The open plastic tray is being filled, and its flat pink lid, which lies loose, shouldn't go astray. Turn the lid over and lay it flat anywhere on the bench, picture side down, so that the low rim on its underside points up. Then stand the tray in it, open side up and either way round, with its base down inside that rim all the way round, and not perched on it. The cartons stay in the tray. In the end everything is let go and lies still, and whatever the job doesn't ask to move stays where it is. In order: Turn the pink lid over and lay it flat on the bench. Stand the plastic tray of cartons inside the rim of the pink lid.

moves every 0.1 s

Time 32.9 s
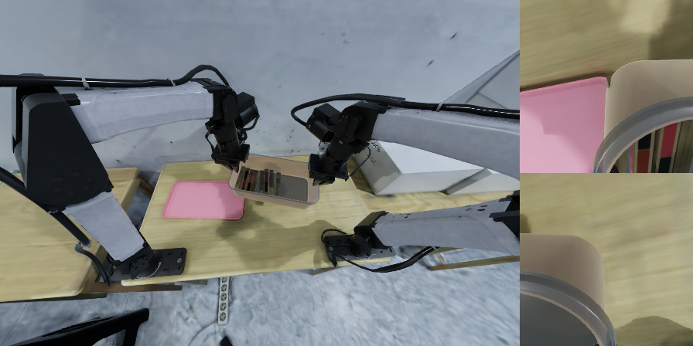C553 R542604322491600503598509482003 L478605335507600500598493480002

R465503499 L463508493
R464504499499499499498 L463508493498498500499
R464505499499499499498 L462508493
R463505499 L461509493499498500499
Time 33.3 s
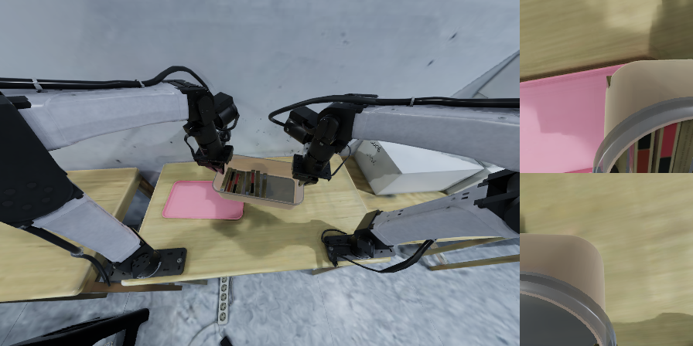C553 R530604321491600504598509484003 L466605333507600500598493482002

R465505500499499498498 L463509493
R464506500499499498498 L462509493498498500499
R462507500499499498498 L461511493498498500499
R465508500499499499498 L463511493
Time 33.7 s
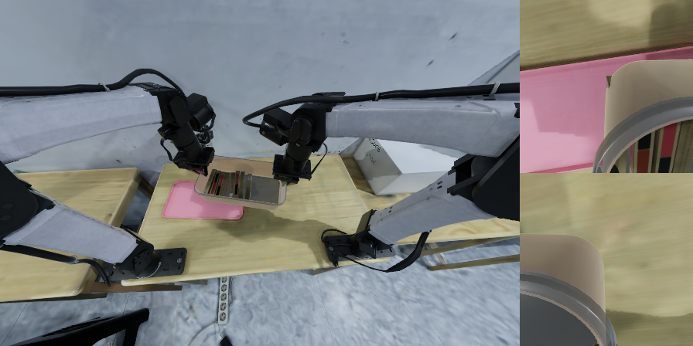C553 R517604321491600504599509487003 L452605331507600501599493485002

R464509500500498498498 L463512493499498500499
R463509501 L461513493499498499499
R464510501500498498498 L463513493
R464512502500498498498 L463515493498498500499
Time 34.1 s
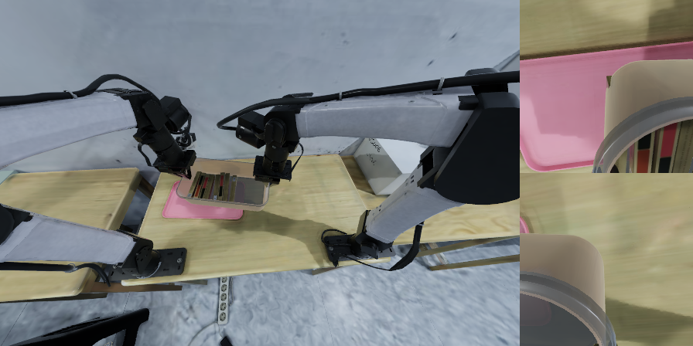C553 R504605321491600504599509490003 L439606329507600502599493488002

R464513503500498498498 L463516494499497499499
R466514503500497498498 L465516493499497499499
R471515504 L470517494
R476515504500498498498 L476517496498498499499
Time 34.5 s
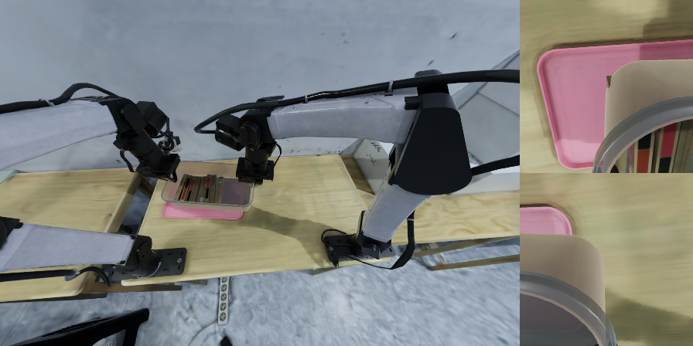C553 R494607322491600504599509494003 L429608328507600503599493492002

R480515504 L480517496
R484515503500499498498 L484516496498498499499
R487514503500499498498 L488515496
R490513503 L490514496
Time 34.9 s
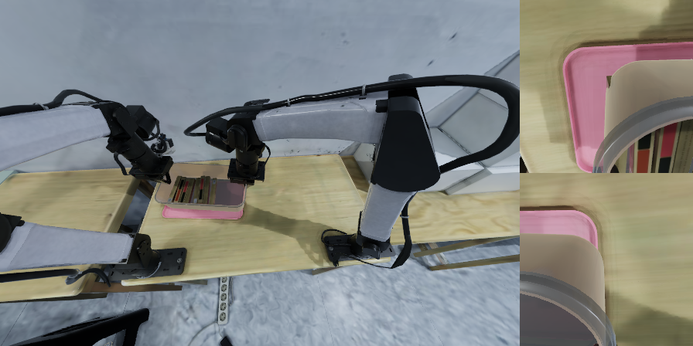C553 R487609323491600504600509496003 L422610328507600503600493494002

R494511502 L494512496
R495511503500499498498 L495513496498499499499
R495512503 L495514496
R493513504500498498498 L494515496498498499499
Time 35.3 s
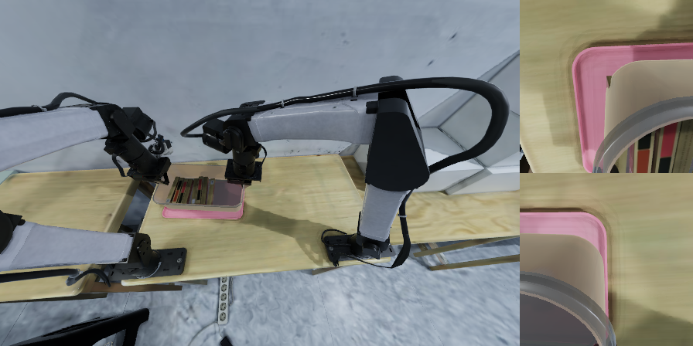C553 R486610323491600504600509497003 L420611327507600503600493495002

R493514504 L493515496
R495512504 L495513496
R497511503 L498511497
R499510502 L499510497
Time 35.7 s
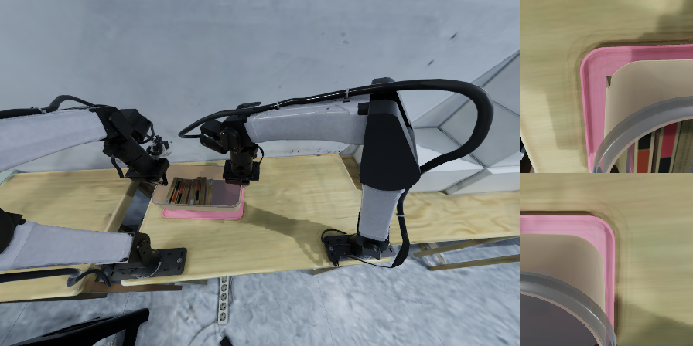C553 R484611324491600505600509498003 L419612327507600503600493496002

R499510501 L500510496
R499510501 L500510497
R499510501 L500510497
R500508501 L500509497
R500506500 L501507497
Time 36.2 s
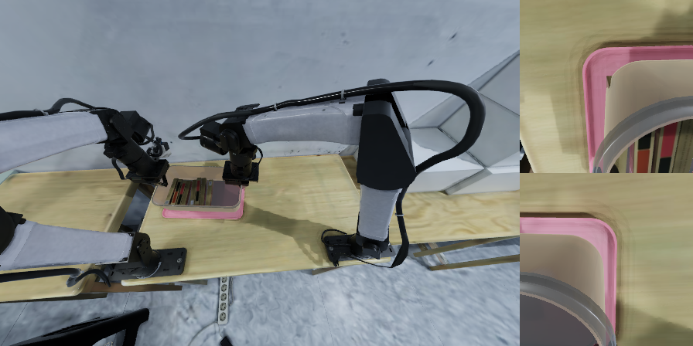C553 R484613324492600504600508498003 L418614327507600503600493496002

R501505500 L502505497
R501503501 L502503498
R501502501 L501502499
R501501501 L501501499
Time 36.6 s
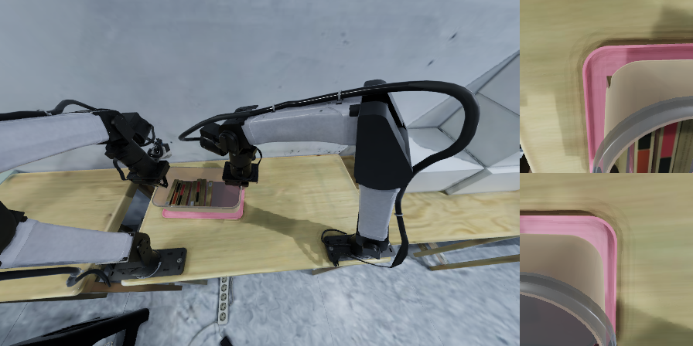C553 R484613324492600503600508498003 L418615327507600502600493496002

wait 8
R501502501 L500501499
R500503501 L500503499
R499506501 L499506498500499500499
R499508500501499500498 L498508497
R498509500 L498508496
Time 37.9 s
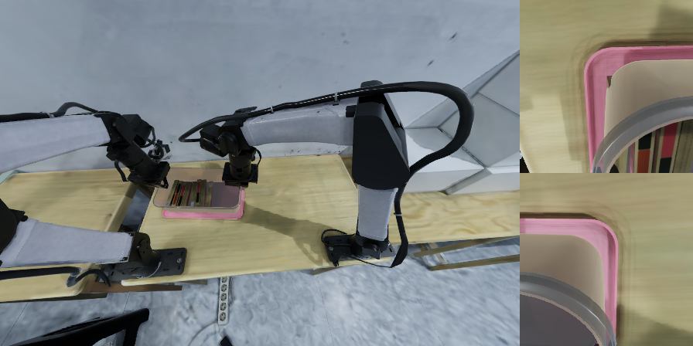C553 R483615324493600504600508498003 L418616327507600503600493497002

R499508499 L498506496
R499507498 L498506495
R499505498 L499504496
R500504498 L499503496
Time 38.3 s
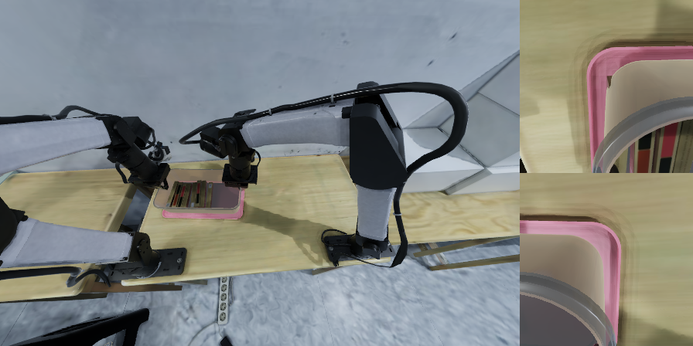C553 R483616324492600504600508499003 L418617326507600503600493498002

R500503498 L500502497
R500503498 L500502497
R500503498 L500502497
R501502498 L500502496
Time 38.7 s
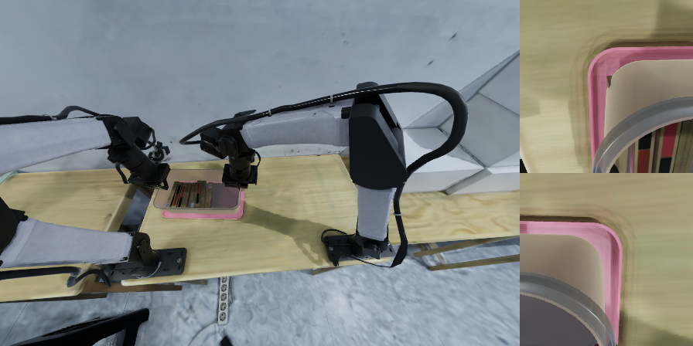C553 R483616324492600504600508499003 L417617326507600503600493498002

R501501498 L500501497
hold
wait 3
R501500500 L501499499
R501500499 L501500498
